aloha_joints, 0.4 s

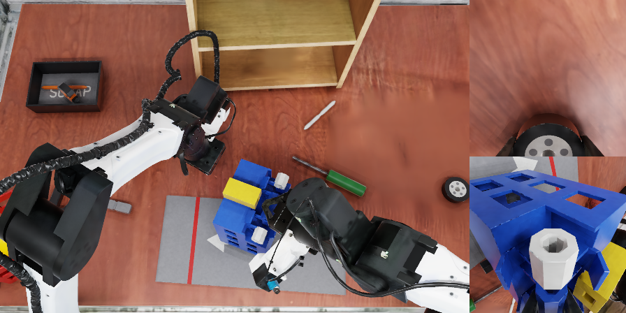R joints 53 69 44 -23 5 -100, 214 -45 148, 47 48 -74, 31 70 65, 20. L joints -31 118 78 -37 0 -1, 365 85 15, 19 -11 -98, -51 -86 0, 52. Camera 22 22 855, 37 0 -93, 0 -100 0
[-0.537, 2.061, 1.368, -0.650, -0.003, -0.011, 0.55, 0.925, 1.211, 0.772, -0.397, 0.092, -1.750, 0.21]

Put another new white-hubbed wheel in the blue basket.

[-0.541, 2.060, 1.352, -0.606, 0.000, -0.026, 0.10, 0.932, 1.195, 0.770, -0.327, 0.057, -1.783, 0.00]
